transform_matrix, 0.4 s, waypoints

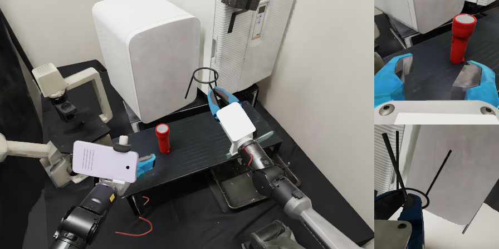R 373 -261 379, 100 3 8, 0 94 -34, 5. L 350 4 237, 75 -54 -39, -58 -81 0, 70. Camera -121 37 839, 63 -27 -73, -39 -92 0
right matrix: 0.083 0.001 0.997 0.373 -0.342 0.939 0.027 -0.261 -0.936 -0.343 0.078 0.379; gripper: 0.005
left matrix: 0.321 -0.582 0.747 0.350 -0.228 -0.813 -0.536 0.004 0.919 0.002 -0.394 0.237; gripper: 0.070

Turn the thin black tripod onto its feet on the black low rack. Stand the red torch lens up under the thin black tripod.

right matrix: 0.141 -0.202 0.969 0.355 -0.330 0.913 0.239 -0.166 -0.933 -0.353 0.062 0.374; gripper: 0.000
left matrix: 0.368 -0.424 0.828 0.345 -0.165 -0.906 -0.390 0.096 0.915 0.007 -0.404 0.257
